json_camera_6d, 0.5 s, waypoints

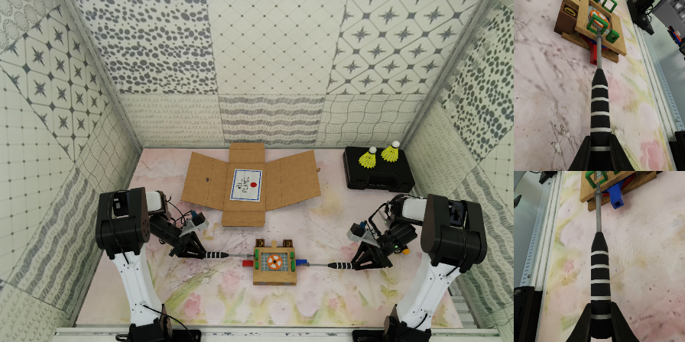R 306 289 840, -74 63 23, 2 -32 95, 18. L -175 264 867, 81 57 15, -2 28 -96, 18. Camera 882, 0 -64 -77
{"right": {"position": [0.306, 0.289, 0.840], "rotation": [-0.670, -0.706, -0.228, 0.019, -0.324, 0.946], "gripper": 0.018}, "left": {"position": [-0.175, 0.264, 0.867], "rotation": [0.592, -0.771, -0.237, -0.019, 0.280, -0.960], "gripper": 0.018}}

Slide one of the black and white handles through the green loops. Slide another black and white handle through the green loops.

{"right": {"position": [0.287, 0.292, 0.844], "rotation": [-0.669, -0.708, -0.225, 0.020, -0.319, 0.947], "gripper": 0.000}, "left": {"position": [-0.163, 0.262, 0.869], "rotation": [0.593, -0.759, -0.269, -0.026, 0.316, -0.949], "gripper": 0.000}}
